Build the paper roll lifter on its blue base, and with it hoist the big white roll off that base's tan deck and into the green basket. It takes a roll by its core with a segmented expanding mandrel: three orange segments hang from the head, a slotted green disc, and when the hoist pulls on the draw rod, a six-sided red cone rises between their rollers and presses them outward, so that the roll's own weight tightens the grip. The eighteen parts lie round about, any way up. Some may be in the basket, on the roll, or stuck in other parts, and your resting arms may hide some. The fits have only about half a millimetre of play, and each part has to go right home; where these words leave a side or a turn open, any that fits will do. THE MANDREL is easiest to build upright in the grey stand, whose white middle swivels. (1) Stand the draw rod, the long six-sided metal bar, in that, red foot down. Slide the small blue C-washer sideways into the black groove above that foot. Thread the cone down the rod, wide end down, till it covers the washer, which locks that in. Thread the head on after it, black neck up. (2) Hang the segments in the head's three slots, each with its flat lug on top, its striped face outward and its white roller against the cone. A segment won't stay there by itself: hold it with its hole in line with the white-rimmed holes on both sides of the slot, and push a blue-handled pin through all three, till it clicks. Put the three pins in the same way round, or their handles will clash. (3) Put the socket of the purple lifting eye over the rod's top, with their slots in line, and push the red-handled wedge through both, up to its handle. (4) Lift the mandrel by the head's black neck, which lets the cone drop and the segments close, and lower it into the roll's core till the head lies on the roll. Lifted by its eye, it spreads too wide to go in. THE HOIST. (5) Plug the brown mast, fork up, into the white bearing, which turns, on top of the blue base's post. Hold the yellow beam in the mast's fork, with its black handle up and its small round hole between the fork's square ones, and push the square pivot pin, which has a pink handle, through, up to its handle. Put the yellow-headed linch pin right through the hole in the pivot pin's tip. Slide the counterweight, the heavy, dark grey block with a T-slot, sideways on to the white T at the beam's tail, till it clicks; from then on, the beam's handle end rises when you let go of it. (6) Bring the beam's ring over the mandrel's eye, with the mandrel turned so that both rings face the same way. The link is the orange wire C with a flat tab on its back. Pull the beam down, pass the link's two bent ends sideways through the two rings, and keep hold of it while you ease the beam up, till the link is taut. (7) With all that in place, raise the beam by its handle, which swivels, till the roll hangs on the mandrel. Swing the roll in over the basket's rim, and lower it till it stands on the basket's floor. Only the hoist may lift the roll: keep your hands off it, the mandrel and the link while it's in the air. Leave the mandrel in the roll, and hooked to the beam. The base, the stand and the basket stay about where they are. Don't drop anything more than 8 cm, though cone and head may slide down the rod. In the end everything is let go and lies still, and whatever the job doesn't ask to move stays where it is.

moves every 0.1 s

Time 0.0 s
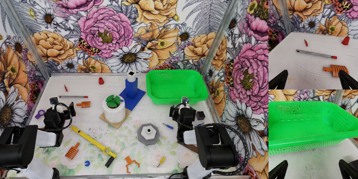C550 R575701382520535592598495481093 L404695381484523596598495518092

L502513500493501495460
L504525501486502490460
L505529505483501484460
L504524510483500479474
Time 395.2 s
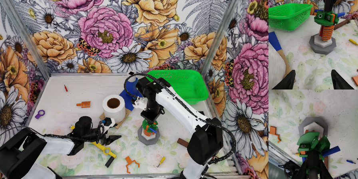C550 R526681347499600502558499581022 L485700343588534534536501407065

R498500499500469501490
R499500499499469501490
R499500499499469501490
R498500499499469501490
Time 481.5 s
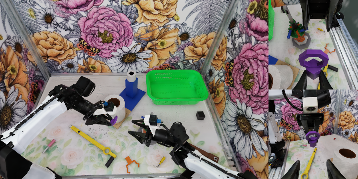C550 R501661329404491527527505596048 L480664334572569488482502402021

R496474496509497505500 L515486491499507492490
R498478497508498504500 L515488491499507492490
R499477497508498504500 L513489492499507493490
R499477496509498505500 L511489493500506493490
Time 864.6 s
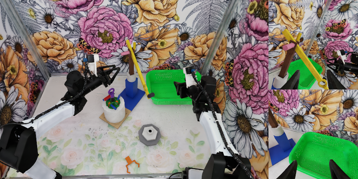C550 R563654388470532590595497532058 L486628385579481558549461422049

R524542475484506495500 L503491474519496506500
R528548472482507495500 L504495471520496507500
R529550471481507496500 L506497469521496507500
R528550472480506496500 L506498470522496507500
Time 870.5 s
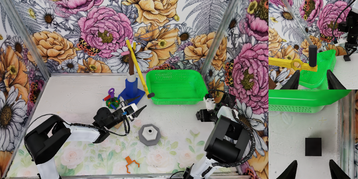C550 R607708371495587550600501508058 L516658360584477549554551433049

R505510513504502498500
R503514514
R502516513500502500500
R501517512
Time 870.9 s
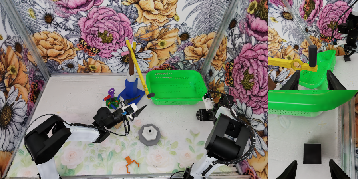C550 R606711374496585552600500509058 L516658360584477549554551433049

R502514508
R503511507
R503511506499502499500
R502514506
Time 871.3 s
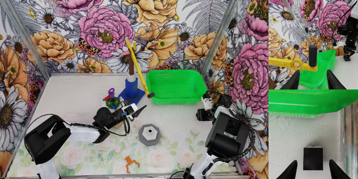C550 R606712376495585552600500509058 L516658360584477549554551433049

R501515504497501500500
R502514503497501500500
R502513502497501500500
R503510502
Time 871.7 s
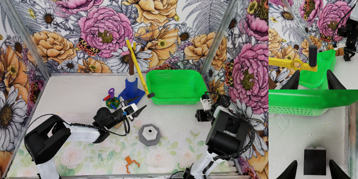C550 R605715376494586551600501510058 L516658360584477549554551433049

R503508503
R503506503
R503506503
R503506503
R503506503
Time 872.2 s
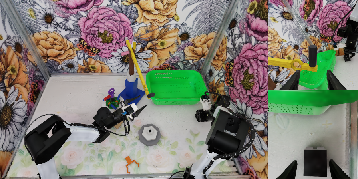C550 R605716376494586550600502510058 L516658360584477549554551433049

R503505503
R504502503
R504499503
R503497503
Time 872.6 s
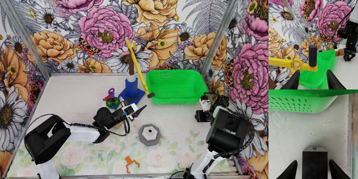C550 R605718376494587549600501509058 L516658360584477549554551433049

R502497503
R501497502
hold
hold
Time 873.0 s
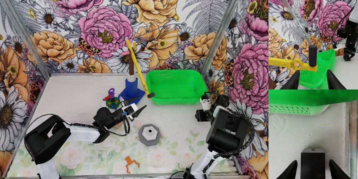C550 R606717376495587549600501509058 L516658360584477549554551433049

hold
R500500500500500500460
R500500500500500500460
R500500500500500500460
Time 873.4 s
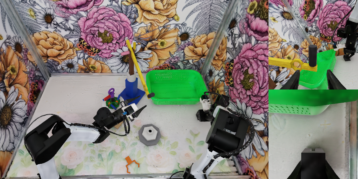C550 R606717376495587549600501509036 L516658360584477549554551433049

R500500500500500500465
R500500500500500500465
R500500500500500500465
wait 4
R497495495500499502490
R495491490499498504490
R494487485500498503490
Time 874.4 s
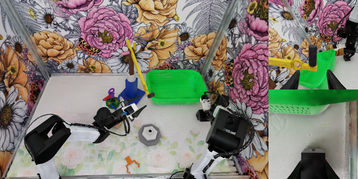C550 R606717376495587549600501509036 L516658360584477549554551433049

R492482480501497502490
R493481474503498500490
R495480472506498498490
R496484472507498497490
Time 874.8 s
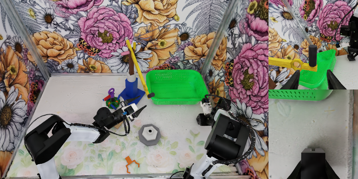C550 R604716368494589546600502508036 L516658360584477549554551433049

R497487476507498497490
R497490484506497498490
R498492489506498498490
R498493493506498499490
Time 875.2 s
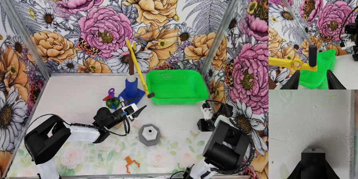C550 R603716359496589545600501507036 L516658360584477549554551433049

R497493493506498499490
R499491498507498498490
R498493499507498499490
R497495500506498499490
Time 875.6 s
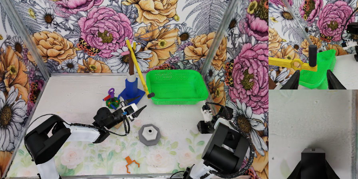C550 R603717358497588546600500507036 L516658360584477549554551433049

R497496500505498500490
R497498499504498500490
R496500498503498501490
R496501498503498501490
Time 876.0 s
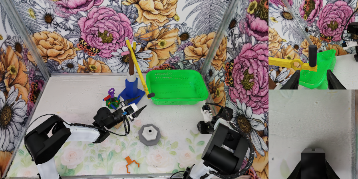C550 R603717358497588548600500507036 L516658360584477549554551433049

R495502497502498501490
R495502496502498501490
R496502496
R496502496
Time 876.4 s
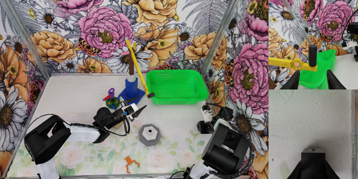C550 R603717358497587548600500507036 L516658360584477549554551433049

R496502495
R496502495
R496502495
R496501496
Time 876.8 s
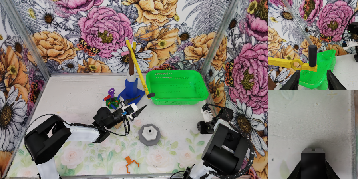C550 R603717358496587550600500508036 L516658360584477549554551433049

R496501496
R496501496
R497502496
R497502497
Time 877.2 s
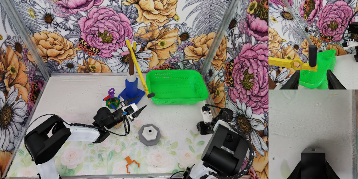C550 R602717358496586550600500509036 L516658360584477549554551433049

R498502497
R498501497
R498501498
R498501498
R499501498
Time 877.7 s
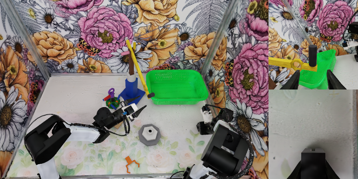C550 R602717357495586550600500509036 L516658360584477549554551433049

R499501498
R499501499
hold
hold
R500501499499500500518 L507505505498500502500
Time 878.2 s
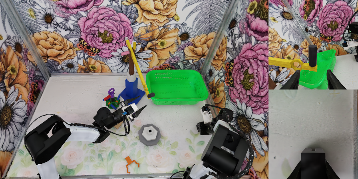C550 R602717357495587550600501509036 L516658360584477549554551433049

R500501499499500500519 L514510511496499505500
R500501499500500500517 L521505514497499504500
R502499502 L524499514498499502500
R503500496494502498500 L521494513500499500500
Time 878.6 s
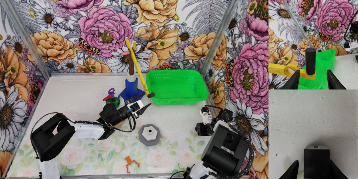C550 R601718355494588547600503509053 L523658364585479549552551432049

R504501490486503497500 L517492511
R505500488480503496500 L511493509501499499500
R505500491478503496500 L507493506
R504501492478502497500 L504497504
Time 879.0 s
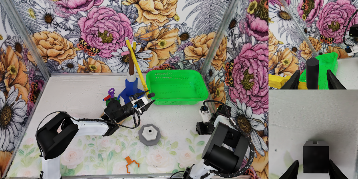C550 R601717354496594533600501508053 L527655367584477548553551432049

R503502491478502497500 L501500502
R503501492478502497500 L500501502
R503500493478502497500 L500501502
R503499497480502497500 L500501502
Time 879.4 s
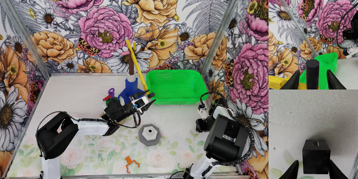C550 R601717353497599517600501509053 L527655367585477548553551432049

R503498500482502497500
R502498503487502497500
R502499503491501498500
R502500503494501498500
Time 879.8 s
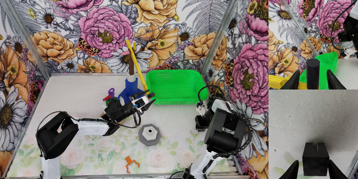C550 R601716356499600505600501509053 L527655367584478549553551433049

R503500505496501498500
R503500506497501498500
R502503505496501499500
R502506503496501499500
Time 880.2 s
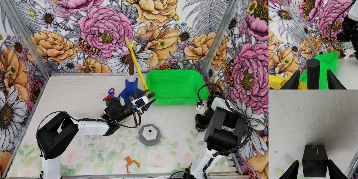C550 R601716357499600503600501509053 L527655367584478549553551433049

R502506501496501499500
R502504500497501499500
R502502501
R503502501
R503502501498501498500
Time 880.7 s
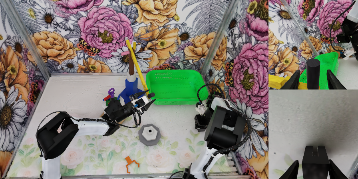C550 R601717357498600502600502509053 L527655367584478549553551433049

R503501501498501498500
R502501501
hold
hold
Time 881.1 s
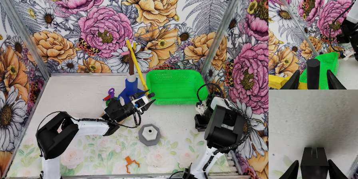C550 R602718357499600500600501509053 L527655367584478549553551433049

hold
hold
R500500500500500500460 L500500500500500500460
R500500500500500501460 L500500500500500500460
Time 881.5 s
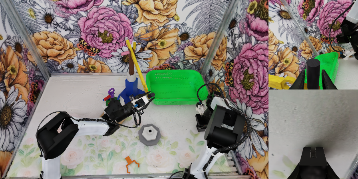C550 R602718357500600500600500508035 L527655367584478549553551433025

R500500500500500501465 L500500500500500500470
R500500500500500501465 L500500500500500500480
R500500500500500500465 L500500500500500500480
L500500500500500500480
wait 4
R498493496498499501490 L499499500493499499490
R496487492497498502490 L497497499486498499490
